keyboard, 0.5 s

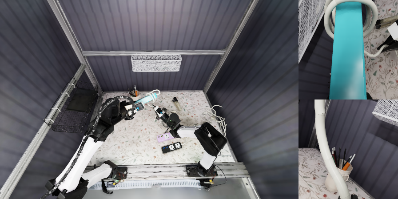R 33 685 476, -68 -11 73, 71 -38 60, 7. L -86 515 377, 51 38 77, 39 70 -60, 30. Camera 912, 0 78 63, 100 1 0

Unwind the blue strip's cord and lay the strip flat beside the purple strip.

R> a1 s1 x7 L> x30
